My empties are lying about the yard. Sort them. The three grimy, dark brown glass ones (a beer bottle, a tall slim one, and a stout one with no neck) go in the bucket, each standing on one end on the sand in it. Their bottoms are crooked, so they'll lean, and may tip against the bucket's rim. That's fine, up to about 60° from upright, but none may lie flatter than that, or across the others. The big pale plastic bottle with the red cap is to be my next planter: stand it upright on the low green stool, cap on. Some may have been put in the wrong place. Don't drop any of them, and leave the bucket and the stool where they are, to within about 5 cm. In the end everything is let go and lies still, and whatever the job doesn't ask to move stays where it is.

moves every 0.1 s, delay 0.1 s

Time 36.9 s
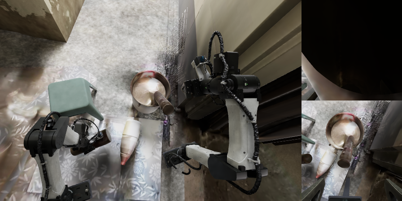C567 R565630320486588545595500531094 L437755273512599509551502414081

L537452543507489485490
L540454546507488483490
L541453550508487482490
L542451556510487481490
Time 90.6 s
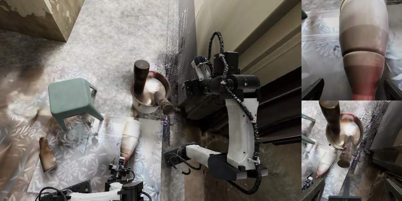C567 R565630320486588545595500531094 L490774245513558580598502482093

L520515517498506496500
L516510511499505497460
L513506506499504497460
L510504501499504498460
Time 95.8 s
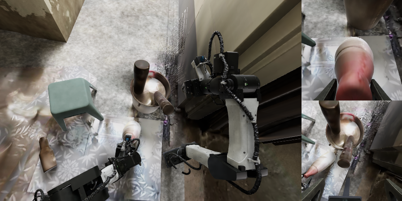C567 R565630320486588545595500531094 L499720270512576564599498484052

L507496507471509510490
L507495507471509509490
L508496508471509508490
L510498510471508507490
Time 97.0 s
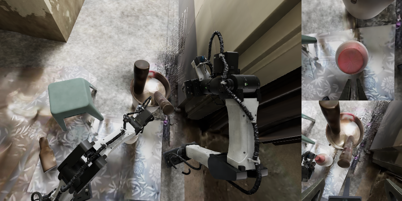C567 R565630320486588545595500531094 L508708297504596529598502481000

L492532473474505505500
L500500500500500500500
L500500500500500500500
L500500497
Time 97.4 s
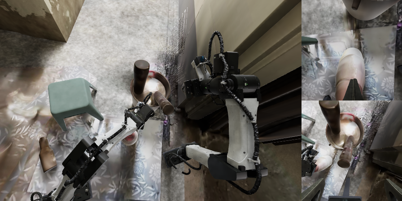C567 R565630320486588545595500531094 L506709299499596528598506482000

L502503493495501499500
L503505490493502498500
L504505489493502497500
L505506488492502497500
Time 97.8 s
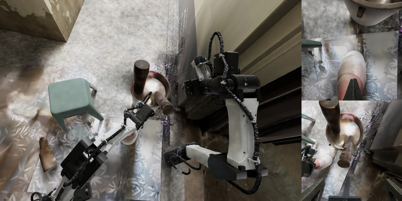C567 R565630320486588545595500531094 L506709300498595531598508483000

L505506487492502497500
L505506487492502497500
L504506488492502498500
L503505490493502498500
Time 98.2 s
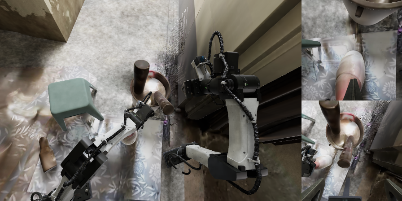C567 R565630320486588545595500531094 L507709299500596529598505482000

L502504492495501499500
L501504495497501500500
L500504497
L499503499
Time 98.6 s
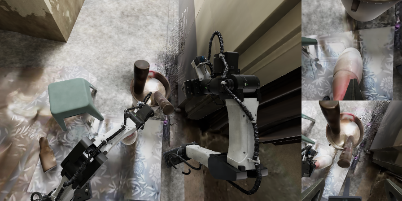C567 R565630320486588545595500531094 L507709297502597525598503481000

L499503500
L499503500
L496497498504498501540
L492491495509496502540
L488487489514493502540
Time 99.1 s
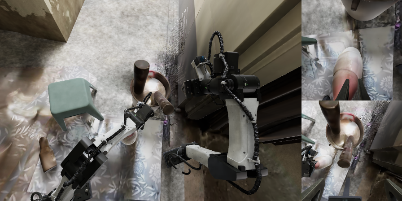C567 R565630320486588545595500531094 L506710296500597525598504482038

L489478485520491502540
L496472484527490499540
L499471485531489498529
L499480483532487497512
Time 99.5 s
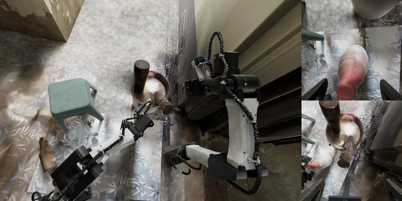C567 R565630320486588545595500531094 L503707286494592538599511487089

L499486483533486496504
L499492482533486494500
L499494482533486493500
L500489493528488492500
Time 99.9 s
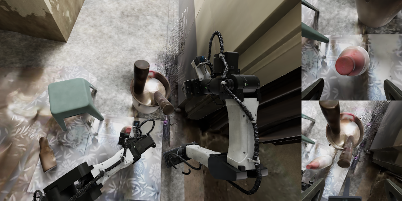C567 R565630320486588545595500531094 L502709275490581558599515496093

L500488496527488491500
L498490497525489491500
L494495493523490492500
L493497493519493494500
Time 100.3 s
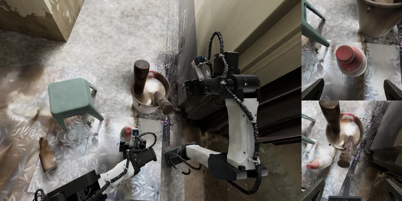C567 R565630320486588545595500531094 L504709271490570571599509505093

L493501498517493495500
L491504502516493497500
L490507502515494498500
L490508500513495499500
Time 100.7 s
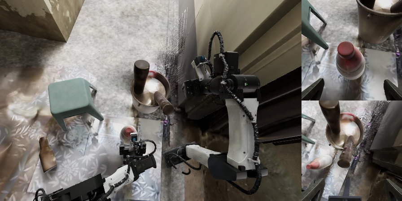C567 R565630320486588545595500531094 L504710270490562578599504510093

L490506500513496498500
L491505500513496498500
L490505499512496498500
L491502500510497499500
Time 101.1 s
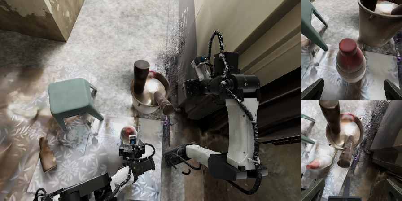C567 R565630320486588545595500531094 L503713270489557581599502512093

L491499500508497499500
L491498501507497500500
L491498500506497501500
L491499500506498501500
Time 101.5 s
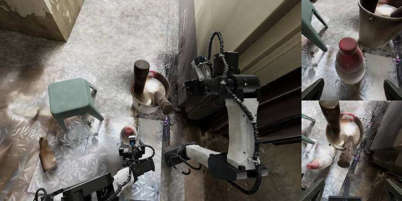C567 R565630320486588545595500531094 L503713270490556583599500513093

L491499500506498501500
L492500499505498502500
L494500500503499501500
L498499500
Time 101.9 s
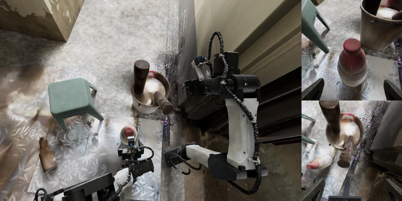C567 R565630320486588545595500531094 L501713270488552585599501514093

hold
hold
hold
hold
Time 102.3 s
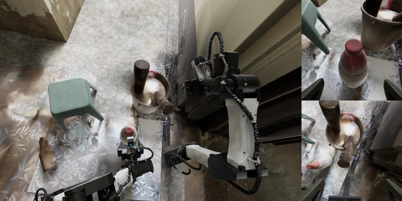C567 R565630320486588545595500531094 L501713270487551585599500514093

L499507512500500500500
L497513524501500500500
L496519531
L494521535501501501500
L499518532
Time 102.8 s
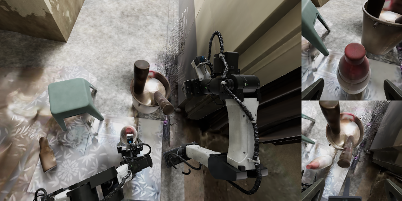C567 R565630320486588545595500531094 L498717277485549586599500517093

L504515529499504499500
L506513526499505499500
L508511525498505498500
L511507518499505498460
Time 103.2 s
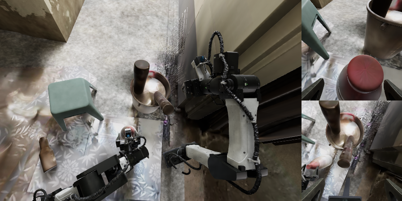C567 R565630320486588545595500531094 L496722284485548587599501517093

L511504512498504498460
L508504507498504500460
L507504506498503499460
L506504506498502499460
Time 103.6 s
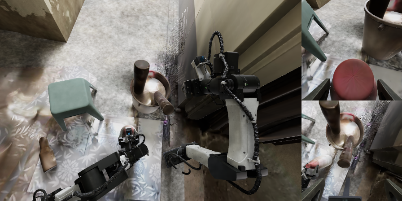C567 R565630320486588545595500531094 L498722286487548587599500515073

L506504506498502499460
L505494505
L504485504
L503470502
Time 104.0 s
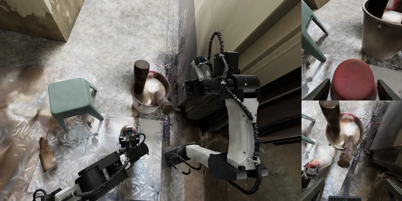C567 R565630320486588545595500531094 L498722287487548587599501514073

L504454501
L504456500
L504459502504499497490
L503467504506498497490
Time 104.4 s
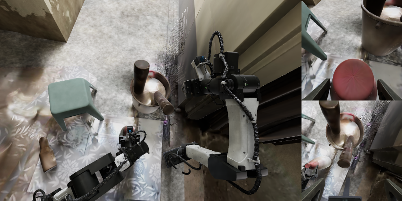C567 R565630320486588545595500531094 L499718286489554583599503511073

L501472504506498497490
L502471505507497497490
L503469506508497496490
L503470506508497496490
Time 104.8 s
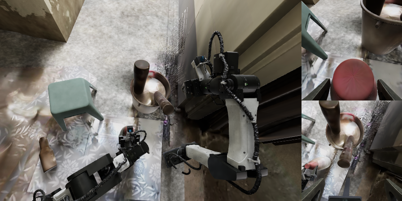C567 R565630320486588545595500531094 L498718286489555583599504511073

L502473506508497496490
L500481505507497498490
L498491502504498499490
L499498501
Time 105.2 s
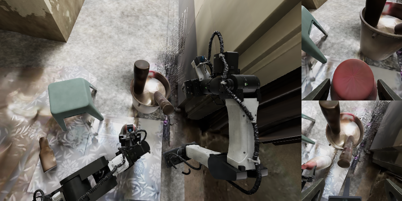C567 R565630320486588545595500531094 L499711287488550586599501513073

hold
L503500501
L503499502
L503500501
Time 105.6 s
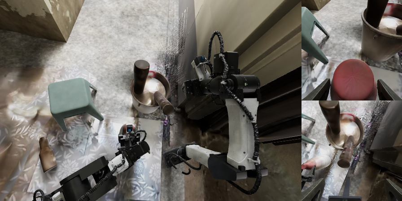C567 R565630320486588545595500531094 L498711287488550586599501514073

L502500501
hold
hold
hold
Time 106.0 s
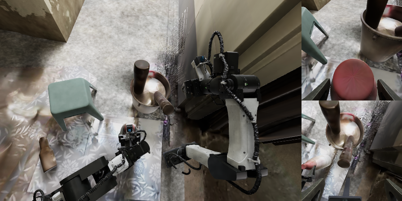C567 R565630320486588545595500531094 L499711288488549586599500514073

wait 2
L497486504
L493471509
L488452516500500501490
L481440523
L475438527498500503490
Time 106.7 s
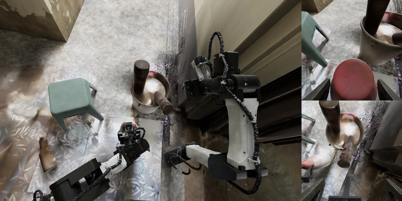C567 R565630320486588545595500531094 L496698292488547587599496516073

L472443528496501505490
L473447529495503505490
L475446531495505504490
L477443532496506503490
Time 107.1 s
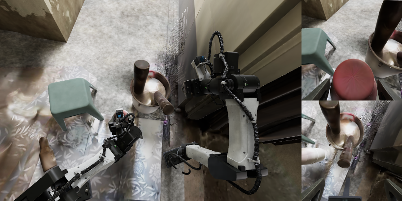C567 R565630320486588545595500531094 L483681302482547586598499521073

L477440532497507501490
L477438532498508500490
L475439532499509500490
L473440532499509500490
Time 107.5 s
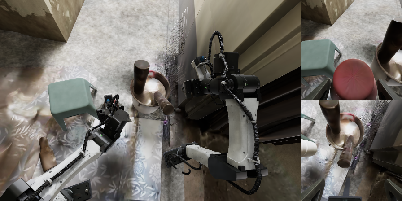C567 R565630320486588545595500531094 L471665312480548586597501523073

L472440531499510499490
L470441531500510498490
L468441530501511498490
L472447526502512498490
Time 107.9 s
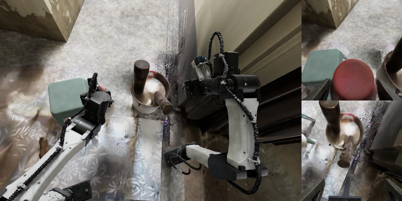C567 R565630320486588545595500531094 L455652322478549584597503524072

L477454522502512498490
L482459520503512497490
L494466516503513497490
L493467518504512497490
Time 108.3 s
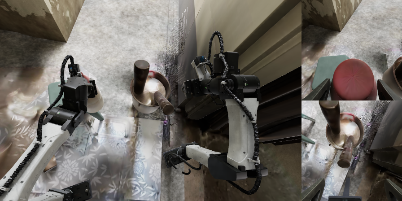C567 R565630320486588545595500531094 L441644327477551583597505524072

L489468521504512497490
L482468524505511497490
L487472523505510497490
L486477524505511498490
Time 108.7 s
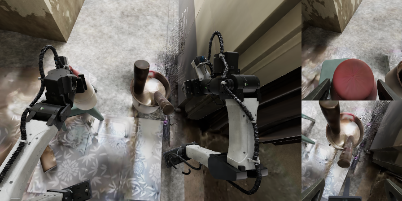C567 R565630320486588545595500531094 L431639330477550583597504524072

L486482525503512497490
L481482528503512497490
L489481525505512497490
L486480524506512498490
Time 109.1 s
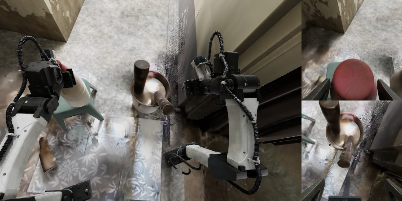C567 R565630320486588545595500531094 L420639334477552582597505524072

L485480524506512498490
L480480528507513498490
L488480526508512498490
L486486524508512498490
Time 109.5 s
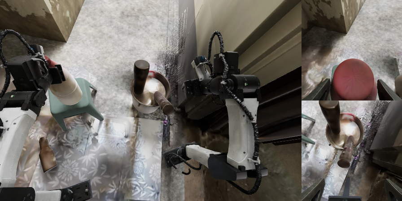C567 R565630320486588545595500531094 L409639336476553581597505525072

L485490525508513498490
L483492529509514498490
L489487528510513498490
L498488525512512499490
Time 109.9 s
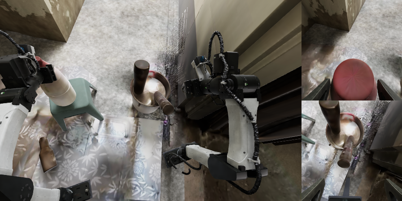C567 R565630320486588545595500531094 L399646338477557579597505524072

L509486524513513500490
L513487524514513499490
L515494522513513499490
L515500519510512498490
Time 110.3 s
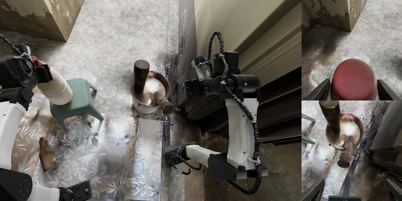C567 R565630320486588545595500531094 L397646339477554581597505524072

L515500518509512498490
L514496519509512498490
L513494520510511499490
L513495520510511499490
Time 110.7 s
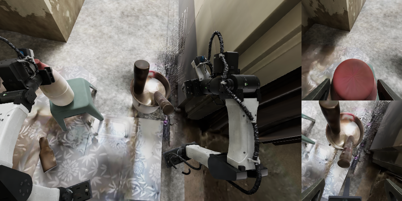C567 R565630320486588545595500531094 L397650339478555581597505523072

L514497519510511499490
L513496518509511498490
L513493518509511498490
L513490518509511498490
